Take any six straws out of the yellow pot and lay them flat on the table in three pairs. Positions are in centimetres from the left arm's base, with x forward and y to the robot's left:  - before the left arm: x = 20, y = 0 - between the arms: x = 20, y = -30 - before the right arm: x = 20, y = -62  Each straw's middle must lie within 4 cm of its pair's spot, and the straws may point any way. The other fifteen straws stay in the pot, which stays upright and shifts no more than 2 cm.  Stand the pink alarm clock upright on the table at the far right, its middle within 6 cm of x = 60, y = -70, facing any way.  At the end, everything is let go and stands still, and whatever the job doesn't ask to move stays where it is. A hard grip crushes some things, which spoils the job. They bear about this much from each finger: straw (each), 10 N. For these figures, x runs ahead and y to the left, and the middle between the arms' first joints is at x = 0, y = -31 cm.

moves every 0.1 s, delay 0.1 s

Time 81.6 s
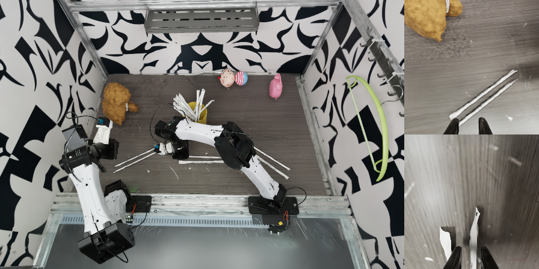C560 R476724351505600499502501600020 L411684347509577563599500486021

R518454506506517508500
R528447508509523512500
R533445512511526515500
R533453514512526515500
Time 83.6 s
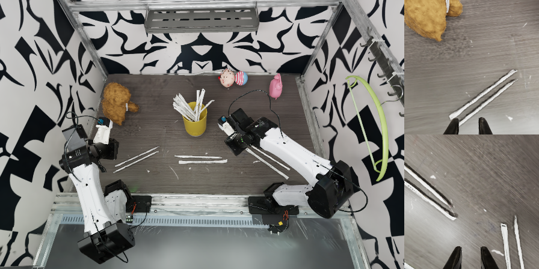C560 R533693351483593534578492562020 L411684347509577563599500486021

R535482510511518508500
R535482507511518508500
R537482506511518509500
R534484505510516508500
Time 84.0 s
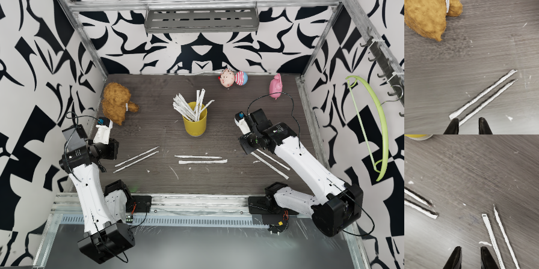C560 R546690352485589544589492546020 L411684347509577563599500486021

R534484504511516508500
R529485503510514507500
R527486503509512507500
R524486503509511506500
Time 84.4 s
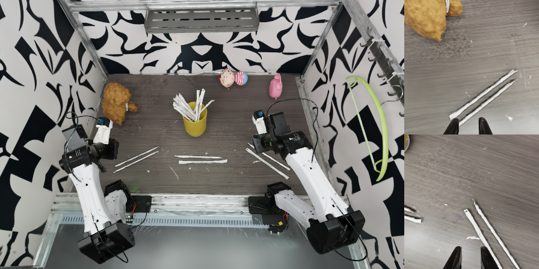C560 R558687352489585552596496528020 L411684347509577563599500486021

R519488503509508505500
R514489502508506504500
R512489503507505503500
R508490504507504502500
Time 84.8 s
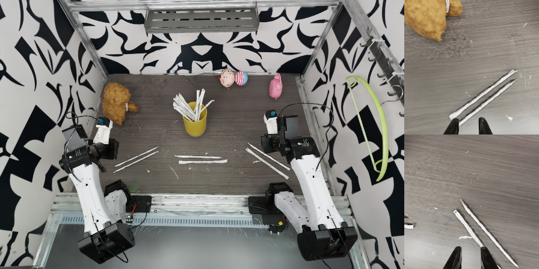C560 R564685351490582556598499519020 L411684347509577563599500486021

R507490504507503502500
R507490503507503502500
R509489504507504502500
R510490504507505502500
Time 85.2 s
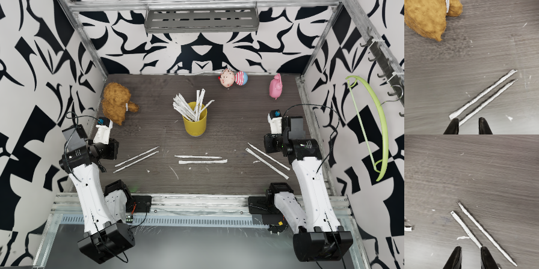C560 R566685351491581558599500516020 L411684347509577563599500486021

R508491503507504501500
R505491503507502501500
R502491504506501500500
R501492504506501500500
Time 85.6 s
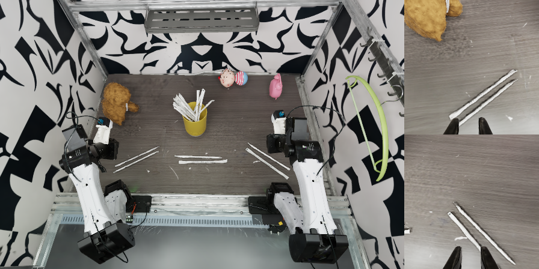C560 R568684351491580559599501513020 L411684347509577563599500486021

R501491504506501500500
R502491505506501500500
R502493505505501500500
R501494505504501500500
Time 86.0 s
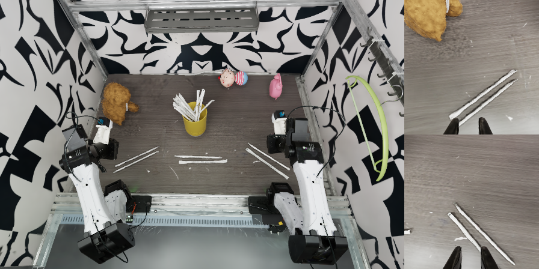C560 R568683351491579561599501513020 L411684347509577563599500486021

R501495504503501500500
R501497503
R501499502
hold
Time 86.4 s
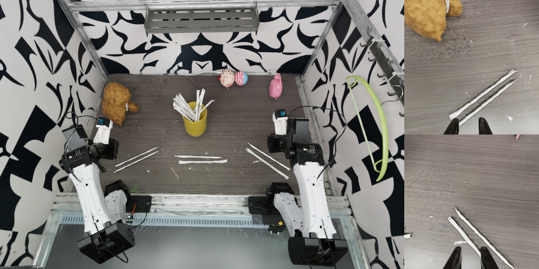C560 R568682352492577563599500513020 L411684347509577563599500486021

hold
hold
hold
hold
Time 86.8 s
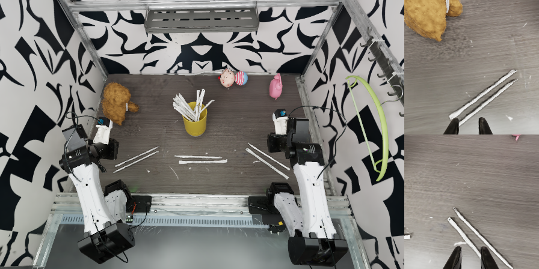C560 R568682352492577564599500513020 L411684347509577563599500486021

hold
hold
hold
hold
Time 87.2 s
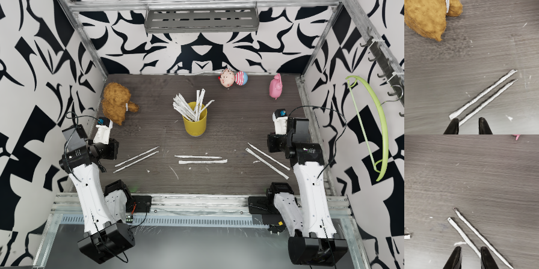C560 R568682352492577563599500513020 L411684347509577563599500486021

hold
hold
hold
hold
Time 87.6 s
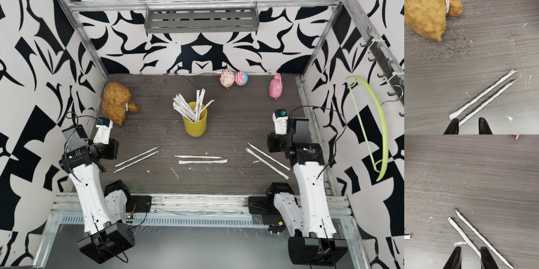C560 R568682352492577563599500513020 L411684347509577563599500486021

done
